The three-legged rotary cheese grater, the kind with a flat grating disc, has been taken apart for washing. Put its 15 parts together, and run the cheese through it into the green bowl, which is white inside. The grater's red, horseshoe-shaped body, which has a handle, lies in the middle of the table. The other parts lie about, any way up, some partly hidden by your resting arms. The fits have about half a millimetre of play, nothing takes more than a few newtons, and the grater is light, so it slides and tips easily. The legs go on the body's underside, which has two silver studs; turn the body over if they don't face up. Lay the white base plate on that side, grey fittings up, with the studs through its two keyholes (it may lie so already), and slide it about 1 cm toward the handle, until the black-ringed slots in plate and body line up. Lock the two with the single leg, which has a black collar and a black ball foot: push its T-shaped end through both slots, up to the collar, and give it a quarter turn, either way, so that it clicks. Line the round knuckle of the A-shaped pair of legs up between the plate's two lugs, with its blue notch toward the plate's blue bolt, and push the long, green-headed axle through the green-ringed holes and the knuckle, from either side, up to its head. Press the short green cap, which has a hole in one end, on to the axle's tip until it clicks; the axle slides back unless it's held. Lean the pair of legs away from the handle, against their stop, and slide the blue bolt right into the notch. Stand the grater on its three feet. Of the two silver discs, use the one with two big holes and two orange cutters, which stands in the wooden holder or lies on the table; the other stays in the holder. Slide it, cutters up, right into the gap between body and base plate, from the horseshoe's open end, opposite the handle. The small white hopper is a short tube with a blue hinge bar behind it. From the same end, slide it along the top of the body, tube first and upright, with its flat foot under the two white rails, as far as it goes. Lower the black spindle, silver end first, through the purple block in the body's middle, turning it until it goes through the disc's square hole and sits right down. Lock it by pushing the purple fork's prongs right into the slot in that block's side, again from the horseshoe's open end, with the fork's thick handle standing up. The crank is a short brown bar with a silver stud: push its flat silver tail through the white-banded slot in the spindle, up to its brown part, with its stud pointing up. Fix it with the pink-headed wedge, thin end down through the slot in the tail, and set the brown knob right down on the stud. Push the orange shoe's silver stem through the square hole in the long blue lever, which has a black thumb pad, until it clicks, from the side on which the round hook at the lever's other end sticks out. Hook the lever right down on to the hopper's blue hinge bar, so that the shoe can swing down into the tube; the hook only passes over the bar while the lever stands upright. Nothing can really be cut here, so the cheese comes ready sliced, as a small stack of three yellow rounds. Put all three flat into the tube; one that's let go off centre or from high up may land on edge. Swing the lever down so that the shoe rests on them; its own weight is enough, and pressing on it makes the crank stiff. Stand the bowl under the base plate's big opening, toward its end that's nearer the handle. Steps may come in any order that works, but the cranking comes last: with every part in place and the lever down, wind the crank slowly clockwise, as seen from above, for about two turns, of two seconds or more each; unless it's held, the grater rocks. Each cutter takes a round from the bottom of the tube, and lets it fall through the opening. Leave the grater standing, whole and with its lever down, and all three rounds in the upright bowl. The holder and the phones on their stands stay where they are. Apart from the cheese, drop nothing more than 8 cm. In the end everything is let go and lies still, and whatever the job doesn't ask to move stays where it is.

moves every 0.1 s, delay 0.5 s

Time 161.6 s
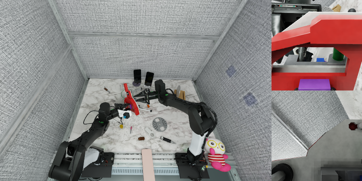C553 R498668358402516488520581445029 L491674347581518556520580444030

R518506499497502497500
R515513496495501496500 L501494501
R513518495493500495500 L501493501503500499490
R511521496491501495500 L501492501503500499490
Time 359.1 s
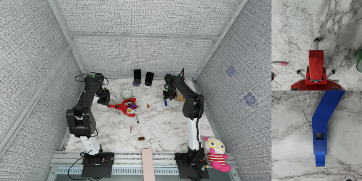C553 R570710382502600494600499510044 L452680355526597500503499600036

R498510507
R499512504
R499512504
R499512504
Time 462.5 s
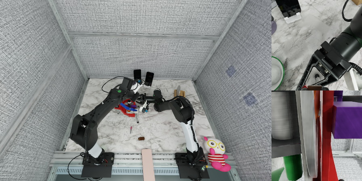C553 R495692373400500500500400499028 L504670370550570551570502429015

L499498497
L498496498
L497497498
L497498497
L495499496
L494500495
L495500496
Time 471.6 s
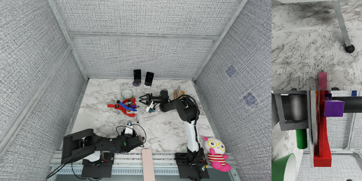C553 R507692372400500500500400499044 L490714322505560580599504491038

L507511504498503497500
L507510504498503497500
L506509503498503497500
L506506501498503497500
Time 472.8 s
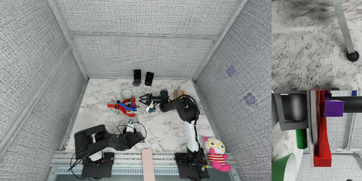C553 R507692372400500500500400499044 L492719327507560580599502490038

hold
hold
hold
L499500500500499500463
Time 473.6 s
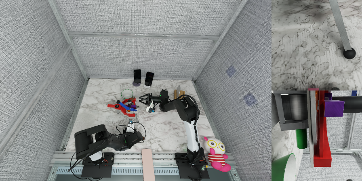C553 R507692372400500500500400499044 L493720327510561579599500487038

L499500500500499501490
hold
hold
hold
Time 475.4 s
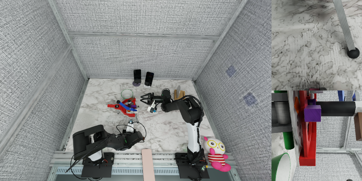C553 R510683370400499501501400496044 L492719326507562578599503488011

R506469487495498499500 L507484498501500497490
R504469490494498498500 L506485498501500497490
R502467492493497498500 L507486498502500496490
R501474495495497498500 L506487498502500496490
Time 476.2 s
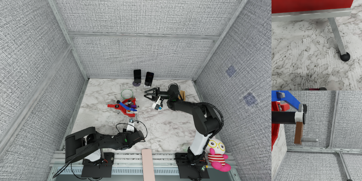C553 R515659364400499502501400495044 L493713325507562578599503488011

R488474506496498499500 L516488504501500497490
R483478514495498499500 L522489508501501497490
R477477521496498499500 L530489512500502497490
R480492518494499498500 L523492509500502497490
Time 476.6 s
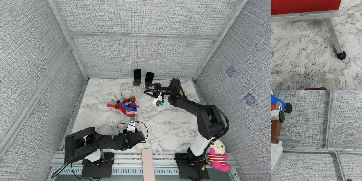C553 R514648366400499502501400495044 L495711325508562578599503487011

R487510512491499497500 L526493511500503498490
R492518506491500497500 L531494514499505498490
R494516504494500498500 L538494517499506497490
R494512503496499499500 L539494518498507496490
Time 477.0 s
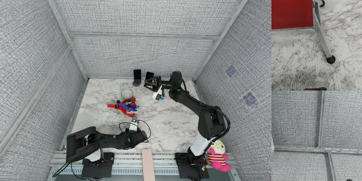C553 R511634370400497501503400491044 L500709326509562578599502487011

R494511502497499499500 L540494517499507496490
R494511502497499499500 L541494518499508496490
R495509501497499499500 L543495520499508496490
R497505500 L544495523499508496490
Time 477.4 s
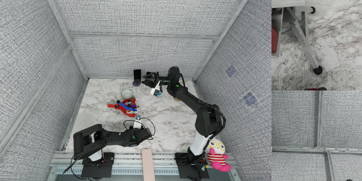C553 R509634372400499501501400496044 L506708330508562578599504487011

L546496526500509495490
L547497527500510495490
L543497525500510495490
L544497527501510495490
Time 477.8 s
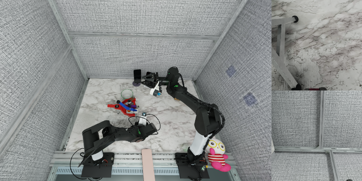C553 R508637373400500501500400498044 L516708336511563577598504483011

L544497529502510495490
L545497531502510495490
L537496524502509495490
L532498521502509494490
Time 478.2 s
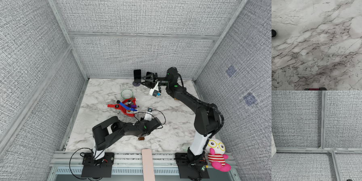C553 R507637373400500500500400499044 L526710345514564575598504478011

L528501517502508494490
L527503517503508494490
L525501514503507494490
L521499510503506493490
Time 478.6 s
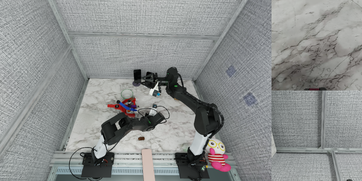C553 R507637373400500500500400499044 L536713354518564575596505473011

L519496507503505492490
L517495506503504492490
L515496506502504493490
L513498505502503494490
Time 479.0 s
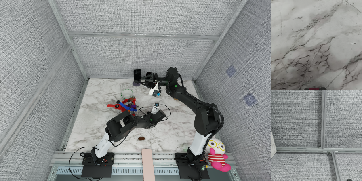C553 R507637373400500500500400499044 L539718358520565574595506470011

L513497505502503494490
L512499504502503494490
L510501504501503495490
L509501503501503496490
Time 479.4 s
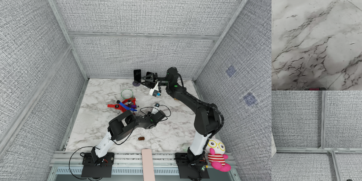C553 R507637373400500500500400499044 L541720359521564574595505468011

L508501502500503497490
L507501502500503497490
L507501501500503497490
L507501501500503497490
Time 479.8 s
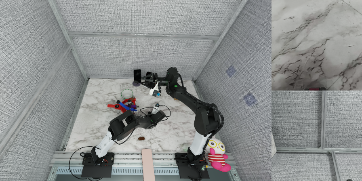C553 R507637373400500500500400499044 L542720360523562575595503469011

L507501501500503497490
L506501501500503498490
L505501500500503499490
L503501499
L502501499
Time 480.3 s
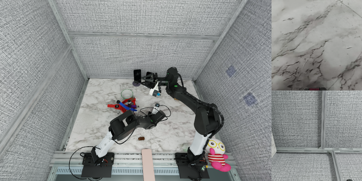C553 R507637373400500500500400499044 L542720360524561575595502469011

hold
hold
hold
hold
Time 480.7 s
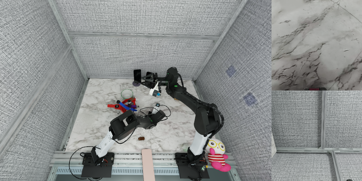C553 R507637373400500500500400499044 L544720361526560575594501467011

R507503500495501500494 L499501499499500500516
R513505500490503499494 L499501499499500500516
R515510498483504498500 L499501499499500500513
R515514496478506497500 L498500500
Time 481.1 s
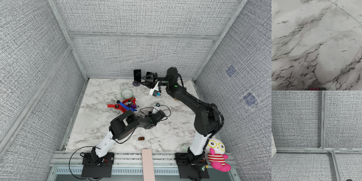C553 R507637373400500500500400499044 L544720361527561575594501466011

R515513495475507497500 L498500500
R514512494473508497500 L498500500
R514513495472508497500 L497495496
R515516496471509497500 L497491492
R515517496471509497500 L494483486
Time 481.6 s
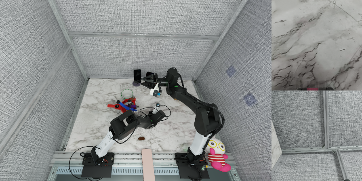C553 R509640373400503502498401512039 L544720360528561574594500465025

R515518496471509497500 L490475482
R515517495471510497500 L487466477
R515517495471510497500 L489456477502498498500
R515517494471510497500 L487449479503495496500
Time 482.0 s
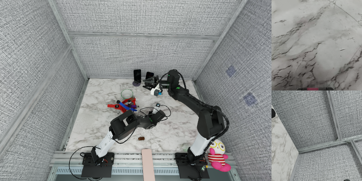C553 R511644371401508507495407537039 L544720360528561574594500465025

R514517494471510497500 L483447481504492496500
R514518493471510496500 L477449481504490496500
R514519493472510496500 L472452481503490497500
R513515494478508497500 L475462486503491498500
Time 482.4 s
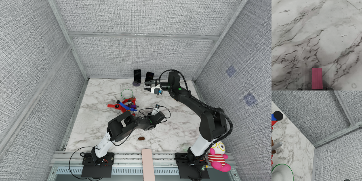C553 R514649371402515513496421561039 L541718353526565571593503464025

R513514494479508498500 L475463488503491498500
R514514494477509497500 L474464488503491498500
R515515492475511497500 L472464485503491499500
R515515492474511497500 L472462485503491498500
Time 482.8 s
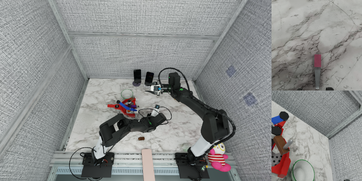C553 R516653370404524517499440580039 L537706346524564573595501468025

R515514492474512497500 L473463486503491498500
R515515492473512496500 L472467487503492499500
R515515492473513496500 L472470489503492499500
R514512493474513496500 L473471491503492499500
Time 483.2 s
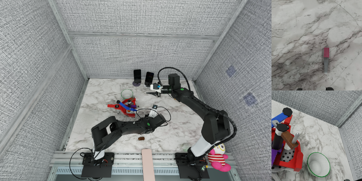C553 R518658369407532518504459591039 L531698342520565573596501473025

R514511494475513496500 L472471496504492499500
R514510494475513496500 L472471500504492499500
R513512494475514496500 L472470504504493499500
R513515493474514495500 L472469507504493498500
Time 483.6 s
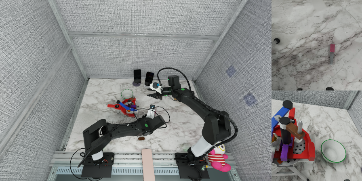C553 R521664367411542519513483598039 L525690337517565574598500478025

R513518493474514495500 L472468509504493498500
R512519494474514494500 L472467511504493498500
R512522494474514494500 L471465511504493498500
R512524493473515493500 L471462511504493498500
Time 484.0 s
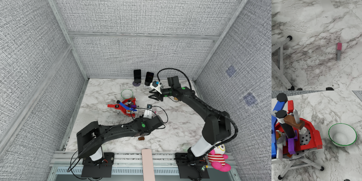C553 R524668366416552519525505597039 L519685335513566574598501482025

R511523492474514493500 L469457513504493497500
R511521492475514493500 L466454514504493497500
R508517493481511495500 L472461511503495498500
R508515493483510496500 L473464514503496499500
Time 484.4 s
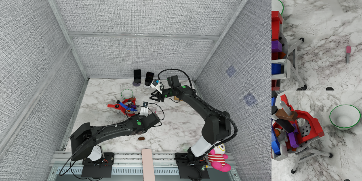C553 R527671365423561517539525589039 L512680337509566575599501487025

R507514493484509496500 L474466518502497499500
R507514494484509496500 L471464523502496499500
R505512495488506496500 L478467517502498498500
R506513494487507496500 L483468520503499498500
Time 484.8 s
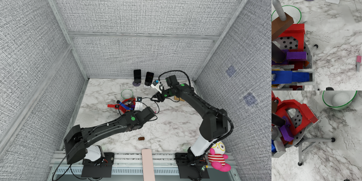C553 R530677364430571513554539575039 L502671341503565576600500496025

R506514494486508495500 L485471526503500498500
R507514494485509495500 L485471531503500498500
R508517493482511493500 L491476536503500498500
R509519491479513492500 L500483538503502499500
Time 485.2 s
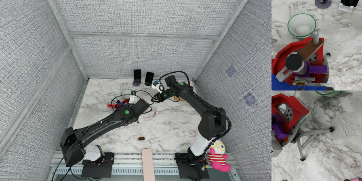C553 R532680363435575510562545563039 L493665348498565576600501502025

R510521490478514491500 L505487542503503499500
R510522488477515490500 L508486546504503498500
R508517488482511492500 L508482535506503496500
R508517488482511491500 L512477532507503496500
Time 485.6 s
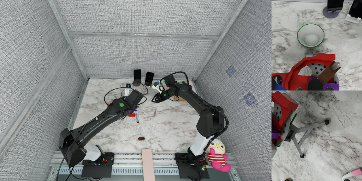C553 R534683363440580507571548552039 L487660356496566575600500505025

R509517488481512491500 L514473530507503496500
R510520488479514489500 L513473525507502496500
R511522486478515487500 L507479516506502497500
R512523484477516486500 L503484506505501497500
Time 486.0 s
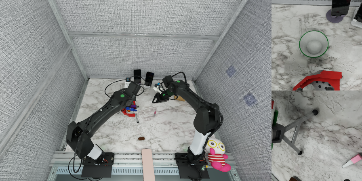C553 R537688362449586500582549531039 L486662369494568573600503505025

R513522484477516485500 L502483505505501497500
R514521483477516485500 L502483505505500497500
R514521483478516484500 L502483505505500497500
R514519482479515484500 L502484504505500497500
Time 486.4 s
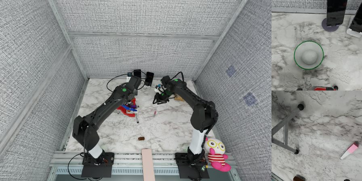C553 R539692362457590493589543513039 L489659375496567574600502503025

R513517482480513485500 L501487503504500498500
R512514482482511487500 L500491502503500498500
R510510483486508490500 L500492501
R509509483487506491500 L500494500
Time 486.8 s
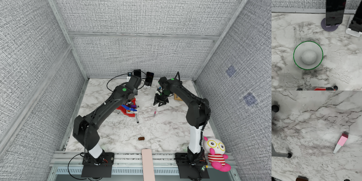C553 R542698361469593484595530491039 L489658376497567574600501503025

R508509484488506492500 L500495499
R508510485487506491500 L499495499
R508512484486507490500 L499496499
R507509485487505492500 L499496499
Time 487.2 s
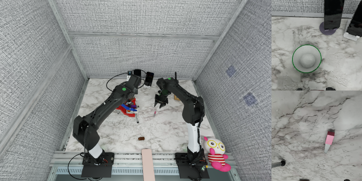C553 R544702360478594475596516476039 L490656377498565576600500503025

R506506485489503494500 L500498499
R506503485491501496500
R505502485493500497500
R505502486493500498500
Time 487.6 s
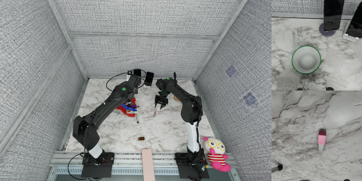C553 R545704359482594471595509469039 L490656377498564577600499503025

R504503486493500498500
R504503487493500499500
R503503489495500499500
R502503493496499499500
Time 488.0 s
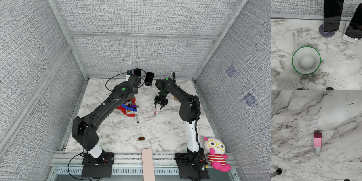C553 R546705359485594469594504466039 L490655377499564577600499503025

R501502497
hold
hold
R499499502
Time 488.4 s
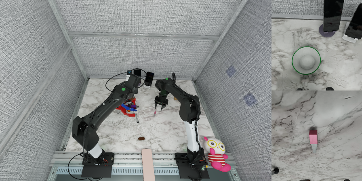C553 R547705356486593465594501466039 L490655377499564577600499503025

R499499502
R499499502
R499499502
R499499502
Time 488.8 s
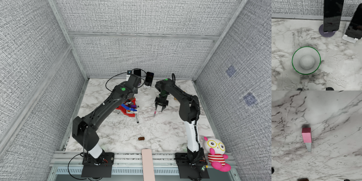C553 R547706355487592463594499466039 L490655377499564577600499503025

hold
hold
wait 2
R495512506
R492521511
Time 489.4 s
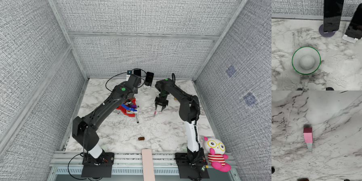C553 R547705355487592463594500466039 L490655377499564577600499503025

R491524513
R492524511
R493520508
R494517507503501501500
R495514506
R497515502
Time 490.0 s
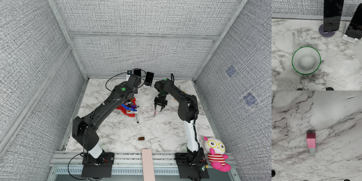C553 R545710357488592462594499467039 L490655377499564577600499503025

R498515499
R499515497
R499514497
R498514498
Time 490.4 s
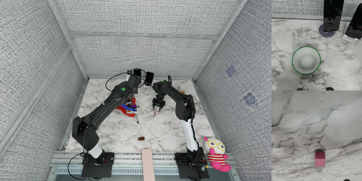C553 R543715359488592464595500468039 L490655377499564577600499503026

R498513498
R499510499
R499508499
R499505500
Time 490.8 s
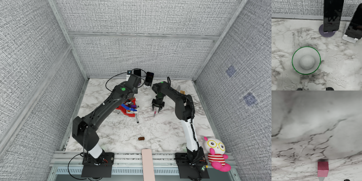C553 R543718358488592463595500469039 L490655377499564577600499503026

R500505499
R500504498
R500504498
R500504498
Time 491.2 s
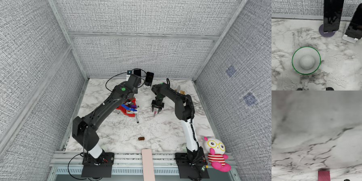C553 R543720358488592464595500469039 L490655377499564577600499503026

R500502499
hold
hold
hold
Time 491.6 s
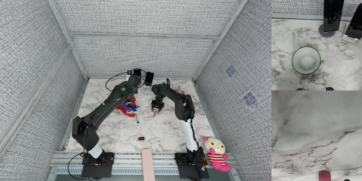C553 R543721358488592464595500468039 L490655377499564577600499503026

hold
R500499500500500501461
R500499500500500501461
R500499500500500500484
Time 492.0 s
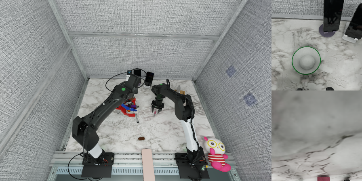C553 R543722358488592464594500467039 L490655377499564577600499503026

R499499500500500500491
R500499500500500500491
R500499501500500500490
hold
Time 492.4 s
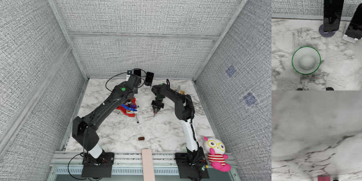C553 R543722358487592464594500467011 L490655377499564577600499503026

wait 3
R500492500 L493492493501503497500
R500486500 L486484485502505493500
R499474500501499500490 L479478474504509489500
R498465498502499500490 L476471468506512486500
R498465498503498500490 L484473472507512487500
R493458496508496501490 L491483474507513488500
R488450496513493502490 L495494474507515489500
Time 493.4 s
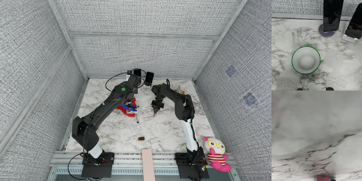C553 R543721358487592464594500467011 L488656375500565576600498501026

R484445496517491503490 L494502472506515490500
R482445496519490502490 L494499470509516489500
R483450497521489502490 L498496470512516488500
R488462498518491501490 L501497476511514491500
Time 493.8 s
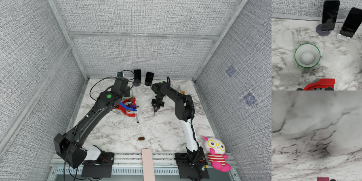C553 R542715358487592464595500467011 L480647365514558580599485493026

R487463500520490501490 L504500478512514492500
R484462503523490502490 L504502480512514493500
R487469505520491502490 L504503484510512494500
R483465505523490503490 L504501485511511495500
